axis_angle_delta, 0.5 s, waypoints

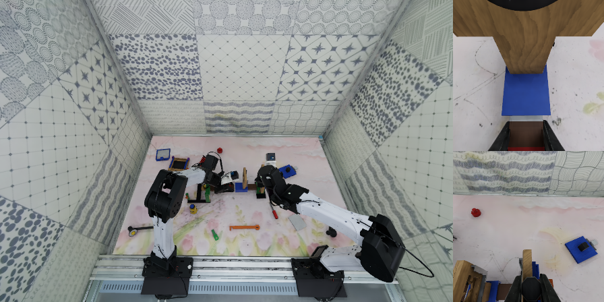R 354 -109 201, 86 2 -51, 3 -100 2, 17. L 351 43 40, 2 -73 -68, -100 -3 1, 30. Camera -95 65 906, 62 1 -78, 1 -100 0

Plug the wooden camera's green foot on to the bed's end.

right position: -0.8 -0.2 0.4; rotation: -0.95 0.31 0.02 1.3; gripper: 3.0
left position: 0.0 0.0 0.0; rotation: -0.35 0.03 -0.94 0.7; gripper: 0.0
